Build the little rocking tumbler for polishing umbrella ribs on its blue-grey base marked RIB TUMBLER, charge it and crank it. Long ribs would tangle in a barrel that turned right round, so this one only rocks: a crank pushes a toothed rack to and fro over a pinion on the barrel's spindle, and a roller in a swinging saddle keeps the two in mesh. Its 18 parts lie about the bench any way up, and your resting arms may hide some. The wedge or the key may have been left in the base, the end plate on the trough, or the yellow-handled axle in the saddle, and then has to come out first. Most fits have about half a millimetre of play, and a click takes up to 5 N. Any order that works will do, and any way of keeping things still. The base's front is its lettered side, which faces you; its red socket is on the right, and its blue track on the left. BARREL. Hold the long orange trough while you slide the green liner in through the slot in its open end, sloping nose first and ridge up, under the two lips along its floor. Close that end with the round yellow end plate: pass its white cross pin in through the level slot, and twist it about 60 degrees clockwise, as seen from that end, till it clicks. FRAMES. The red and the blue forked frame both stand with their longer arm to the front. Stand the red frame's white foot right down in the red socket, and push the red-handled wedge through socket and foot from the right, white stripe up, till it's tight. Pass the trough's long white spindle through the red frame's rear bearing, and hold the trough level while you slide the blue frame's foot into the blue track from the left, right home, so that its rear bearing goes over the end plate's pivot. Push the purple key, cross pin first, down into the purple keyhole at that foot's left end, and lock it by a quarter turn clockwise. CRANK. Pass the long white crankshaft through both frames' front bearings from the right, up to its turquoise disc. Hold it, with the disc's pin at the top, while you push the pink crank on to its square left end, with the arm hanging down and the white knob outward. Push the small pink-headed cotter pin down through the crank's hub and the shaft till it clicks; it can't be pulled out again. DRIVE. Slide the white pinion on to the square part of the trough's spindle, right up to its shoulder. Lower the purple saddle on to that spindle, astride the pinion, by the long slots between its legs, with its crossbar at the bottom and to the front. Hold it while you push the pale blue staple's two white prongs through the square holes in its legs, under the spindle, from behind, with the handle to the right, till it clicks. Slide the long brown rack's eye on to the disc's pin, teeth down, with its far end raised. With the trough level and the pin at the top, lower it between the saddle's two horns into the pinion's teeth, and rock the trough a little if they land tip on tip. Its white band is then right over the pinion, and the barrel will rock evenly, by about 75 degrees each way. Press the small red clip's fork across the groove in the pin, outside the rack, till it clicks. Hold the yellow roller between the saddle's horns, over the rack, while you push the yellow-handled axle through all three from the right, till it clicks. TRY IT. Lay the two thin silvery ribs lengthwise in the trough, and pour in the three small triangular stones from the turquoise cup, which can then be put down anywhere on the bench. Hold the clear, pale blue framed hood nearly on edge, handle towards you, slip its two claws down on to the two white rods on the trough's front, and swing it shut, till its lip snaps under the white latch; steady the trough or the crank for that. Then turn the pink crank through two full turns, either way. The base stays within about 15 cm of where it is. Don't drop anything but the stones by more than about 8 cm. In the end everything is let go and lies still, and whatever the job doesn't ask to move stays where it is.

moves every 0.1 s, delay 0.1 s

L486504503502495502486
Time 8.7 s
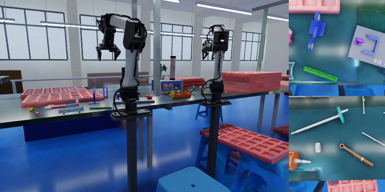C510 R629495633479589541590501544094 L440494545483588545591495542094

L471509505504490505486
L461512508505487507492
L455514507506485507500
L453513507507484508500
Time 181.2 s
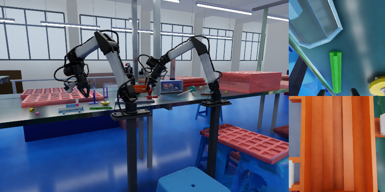C510 R502549587450586512482476595068 L411551524522598504489499599025

L503499498
L503499498
L503499498
L503499498
L503499498
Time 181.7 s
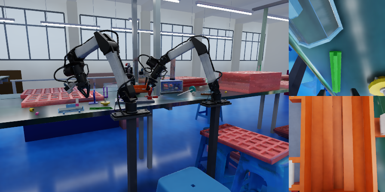C510 R502549587450586512482476595068 L411551524522597504489499599025

L502499499
hold
hold
hold
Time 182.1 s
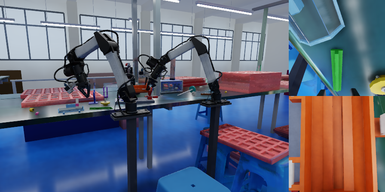C510 R502549587450586512482476595068 L412551524523597503488499599025

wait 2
L499509502502501501500
L498518503503501502500
L500526503503500503500
L497529505504500504500
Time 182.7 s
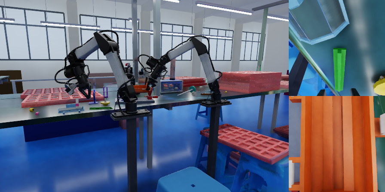C510 R502549587450586512482476595068 L415554523526596502488501599025

L495527507505500506500
L492524508505500506500
L492520508505500506500
L491516508504500506500
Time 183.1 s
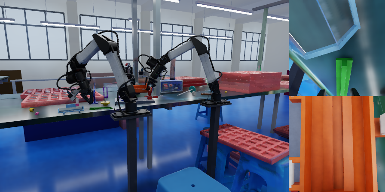C510 R502549587450586512482476595068 L417562522527596503488500599025

L492515507504500505500
L493514507503500505500
L494512507503501504500
L494511506503501504500
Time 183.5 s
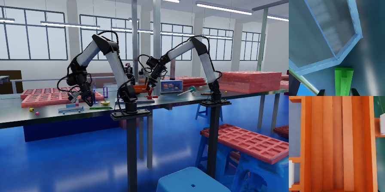C510 R502549587450586512482476595068 L417565522526597504488500599025

L495510506503501503500
L496509506502501503500
L497509506502501503500
L495507506502501503500
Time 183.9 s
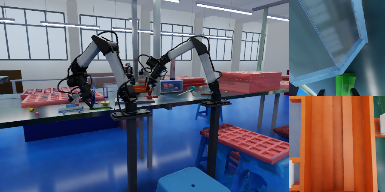C510 R502549587450586512482476595068 L418567522526596503488500599025

L494506505502501503500
L493504506502501503500
L493503506503501504500
L493503506503501504500
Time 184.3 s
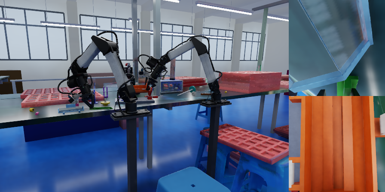C510 R502549587450586512482476595068 L418567521527596503488500599025

L493503506503501504500
L494502505502501503500
L496501504
L498501503
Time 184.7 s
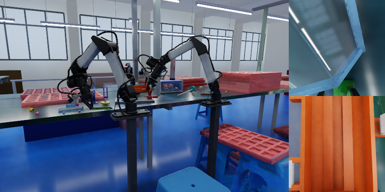C510 R502549587450586512482476595068 L417568522524597505488498599025

L499500502
hold
hold
L501500501500500500474
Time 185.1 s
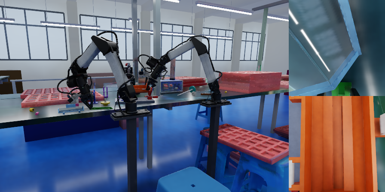C510 R502549587450586512482476595068 L416568523524597505488498599025

L501500501500500500474
L501500501500500500491
hold
hold
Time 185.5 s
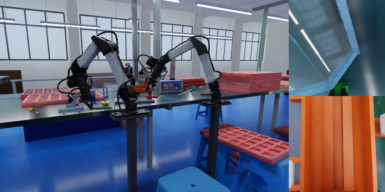C510 R502549587450586512482476595068 L416568523524597505488498599005

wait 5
L503492498500500499496
L506484497499500497496
L507473497499500497496
L508462497499499497496
L511446499
L516433500502498501496
L525426503504497503496
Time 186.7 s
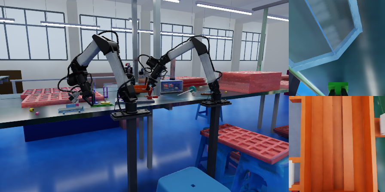C510 R502549587450586512482476595068 L419560523526596505488499599005

L531426506505495503496
L528443519507495503496
L522460531509494503496
L516473537510494503496
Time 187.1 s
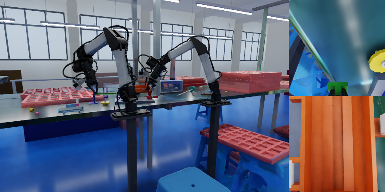C510 R502549587450586512482476595068 L426544528521597511487491599005

L509479542510494503496
L501481546511495504496
L494481548512495505496
L489484551512496505496
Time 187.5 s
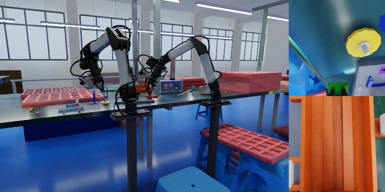C510 R502549587450586512482476595068 L431541540521596518486485598005

L487490551511496503496
L487495550510496502496
L486499550509497502496
L484502550509497502496
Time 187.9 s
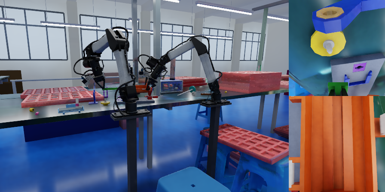C510 R502549587450586512482476595068 L430542554521595524485479597005

L482504549509498503496
L482508546508498503496
L483509541507498503496
L484508537507498503496
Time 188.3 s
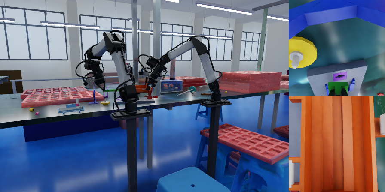C510 R502549587450586512482476595068 L427548565522594527485476596005

L486503529506498503496
L491499525506498503496
L496497523506498503496
L499497522505498503496
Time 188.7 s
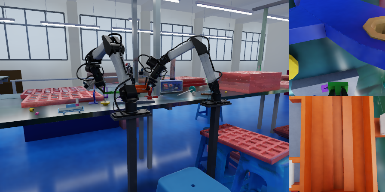C510 R502549587450586512482476595068 L427551571521593529485474595005

L499497519505498502496
L499497513504498502496
L500498509503498501496
L502498506
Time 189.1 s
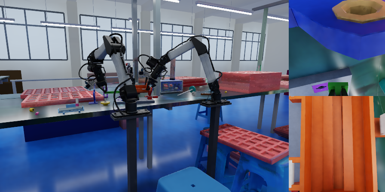C510 R502549587450586512482476595068 L429551574521593530485473595005

L505498505502500501496
L506496505
L502494505503500501496
L499492505503499502496
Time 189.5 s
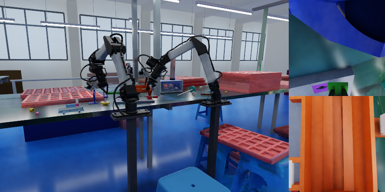C510 R502549587450586512482476595068 L431553574522593528486474596005

L496490505504499502496
L495490505504498502496
L495490505504499502496
L495490505504499502496
L496491505503499502496
L496491504503499502496
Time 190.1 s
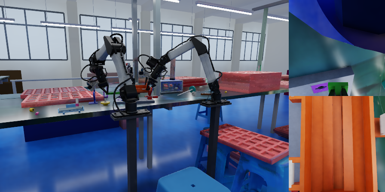C510 R502549587450586512482476595068 L431553574522593529485474595005

L496491503503499502496
L497491503503499502496
L497492502
L498495501
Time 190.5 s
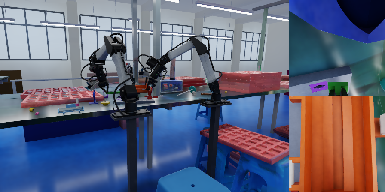C510 R502549587450586512482476595068 L431551575521593531485472595005

L498498500
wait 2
L502499499499501499496
L505497499499501498496
L506496499
L504496500
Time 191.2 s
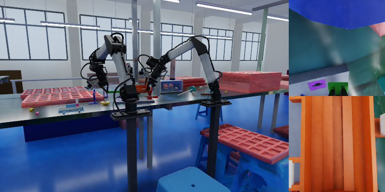C510 R502549587450586512482476595068 L431551575521592532485471594005

L504497500500500499496
L505497500
L506497501
L508497501
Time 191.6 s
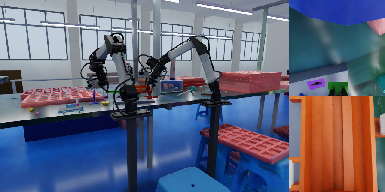C510 R502549587450586512482476595068 L431550575521592532484470594005

L510499500
L511499500
L511501499
L510503498498501500496
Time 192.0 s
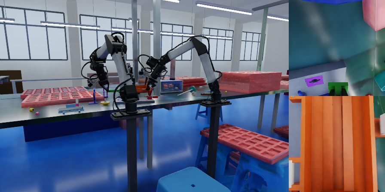C510 R502549587450586512482476595068 L432548576520592533484469594005

L509506497497500500496
L507506497497500501496
L506506496497500501496
L506506496497500502496
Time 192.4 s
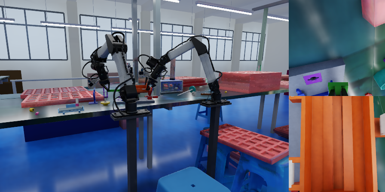C510 R502549587450586512482476595068 L433548576520592534483469594005

L506507496497501503496
L506507496496501503496
L505506496496501502496
L506505496497500501496
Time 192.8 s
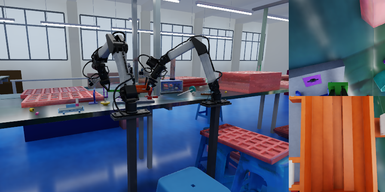C510 R502549587450586512482476595068 L433549577517593533484469594005

L507504496
L509502497498501498496
L511500498499502496496
L514500500500502495496
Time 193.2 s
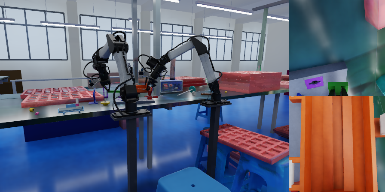C510 R502549587450586513482476595068 L434550576515594532484471594005

L516501501500502494496
L517501502501502494496
L514500501501501494496
L510500499501501495496
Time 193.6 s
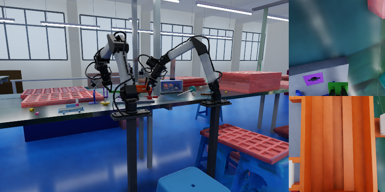C510 R502549587450586512482476595068 L438551577519593531485471595005

L509499499501501496496
L507499499501501496496
L505498499501501497496
L503498500
